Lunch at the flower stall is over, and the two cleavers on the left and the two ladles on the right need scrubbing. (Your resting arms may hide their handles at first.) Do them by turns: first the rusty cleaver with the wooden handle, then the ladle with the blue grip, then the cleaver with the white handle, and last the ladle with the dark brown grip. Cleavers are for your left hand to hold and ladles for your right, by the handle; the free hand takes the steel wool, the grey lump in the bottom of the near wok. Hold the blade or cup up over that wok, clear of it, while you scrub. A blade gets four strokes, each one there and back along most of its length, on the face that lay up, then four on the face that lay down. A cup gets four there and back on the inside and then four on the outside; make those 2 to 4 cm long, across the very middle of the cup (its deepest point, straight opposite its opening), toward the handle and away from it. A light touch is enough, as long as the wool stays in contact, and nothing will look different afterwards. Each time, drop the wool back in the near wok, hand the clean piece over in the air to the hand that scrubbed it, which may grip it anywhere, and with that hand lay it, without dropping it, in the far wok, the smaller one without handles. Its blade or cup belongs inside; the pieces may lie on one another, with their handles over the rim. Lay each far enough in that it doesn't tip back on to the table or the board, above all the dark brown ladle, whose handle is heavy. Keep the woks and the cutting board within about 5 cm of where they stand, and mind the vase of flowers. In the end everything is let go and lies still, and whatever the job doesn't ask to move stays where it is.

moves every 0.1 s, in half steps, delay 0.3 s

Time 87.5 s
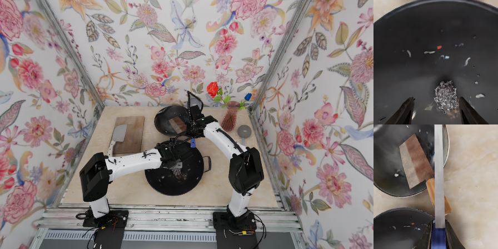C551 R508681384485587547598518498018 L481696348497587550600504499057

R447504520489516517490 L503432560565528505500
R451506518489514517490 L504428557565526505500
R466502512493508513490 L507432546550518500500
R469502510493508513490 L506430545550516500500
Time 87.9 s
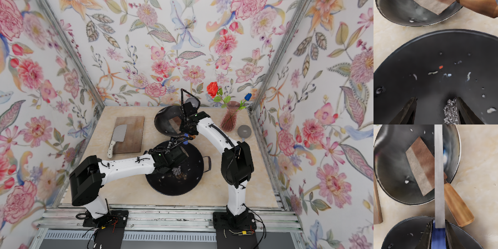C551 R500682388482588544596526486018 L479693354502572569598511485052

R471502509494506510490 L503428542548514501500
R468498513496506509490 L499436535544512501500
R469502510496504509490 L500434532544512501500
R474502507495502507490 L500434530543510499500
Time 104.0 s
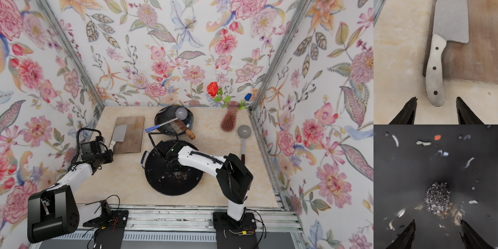C551 R487701338497598520599501512064 L387705360488576564598499519052

R495580523499508498500 L488512545510500506500
R495572519 L492504534509500504500
R492558518 L496504525508500502500
R491538516 L498504517505500502500
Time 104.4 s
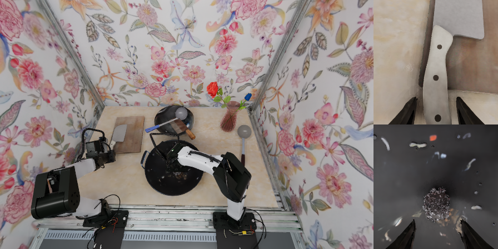C551 R488706340498598520600501508064 L385713365489578561598499519052

R492526514 L500504512
R495522507 L500506509
R498522505 L501504506
R499522503 L501506506
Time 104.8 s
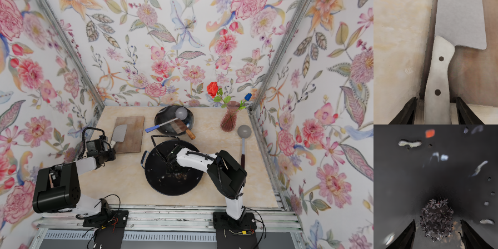C551 R487712342497598521600502507064 L384713368488576564598499520052

R501522502 L502504504
R503518501498502496460 L501504502501500502460
R501510502499502498460 L500502500501500502460
R501504502500502500460 L501504497498500501468
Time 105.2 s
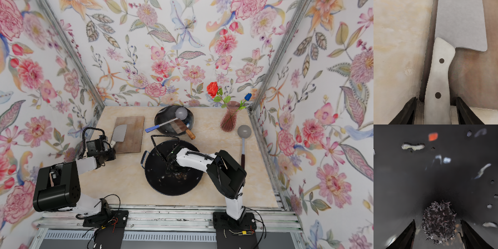C551 R486713342497598521600502507064 L384714369487576564598499520052

R501502502500502500470 L501504497498500501473
R501502502500500500470 L501504497498500501473
R502502499499500498470 L501504497498500501473
R502492499 L500484504503500501490
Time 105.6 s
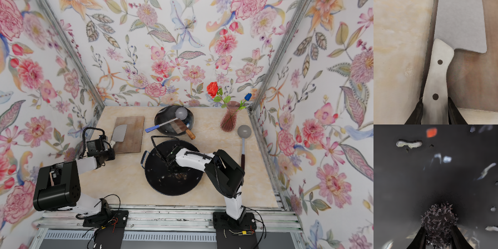C551 R487715342498598520600501506031 L384714369487575565598500520028

R502480499 L500464512508500502490
R502456499 L502434520513500502490
R502434499 L503402526517500502490
R498420508501496502490 L518386515521508497490
R501412513502494504490 L532376508525514491490
R503412519503488505490 L549384494525524484490
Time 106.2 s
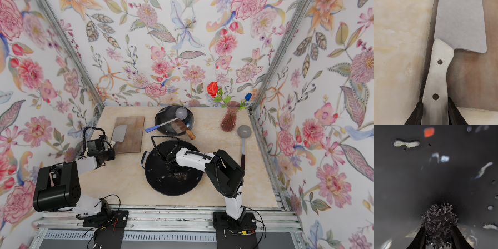C551 R487713342499598519600499506031 L384712368486577563598501520028

R505410522502484508490 L561398482522532474490
R503412526502478508490 L571410472518540467490
R501414527501474511490 L575418466515544464490
R498418529500470512490 L577420462514548463490
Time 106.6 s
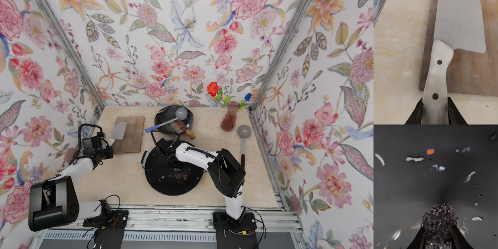C551 R487706345500598519600499506031 L388702366492574566599496516028

R497420527498466513490 L583416461515554462490
R496422530498464513490 L587414459515556462490
R493430529498462513490 L590414457516556459490
R492440527497462511490 L595414452514558458490
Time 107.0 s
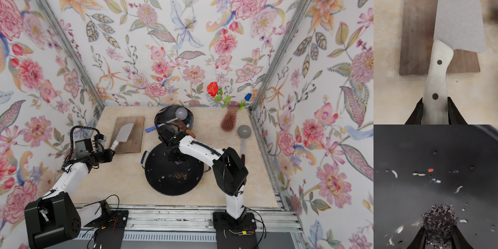C551 R489696353495598520599502515031 L397696357518575564597477500028

R492450527496460509490 L594416446513558457490
R491456525495460507490 L595416441512558455490
R491456525495460507490 L596420438509556454490
R489456522496460509490 L598424434503556452490
